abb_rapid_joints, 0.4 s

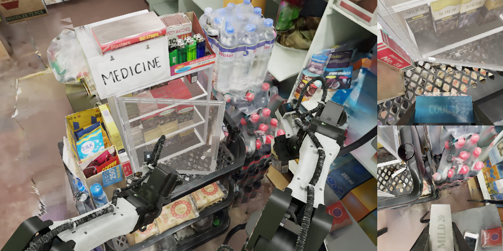R joints -49 75 64 -55 -25 -40, 249 -407 180, 57 -1 -82, -5 -100 -3, 23. L joints -54 93 51 -10 -29 -32, 298 -34 80, 70 -13 -70, -20 -98 -2, 56. Camera -127 -4 855, 60 -20 -77, -30 -95 1
T_ROB_R: MoveAbsJ [-49.3,74.7,64.2,-54.8,-25.2,-39.9], vmax, fine, tool0;
T_ROB_R: g_MoveTo 22.9;
T_ROB_L: MoveAbsJ [-53.6,93.4,50.6,-10.1,-29.2,-31.7], vmax, fine, tool0;
T_ROB_L: g_MoveTo 56.1;

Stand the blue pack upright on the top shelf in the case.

T_ROB_R: MoveAbsJ [-53.9,76.3,58.5,-56.6,-14.2,-34.1], vmax, fine, tool0;
T_ROB_R: g_MoveTo 19.1;
T_ROB_L: g_MoveTo 47.4;
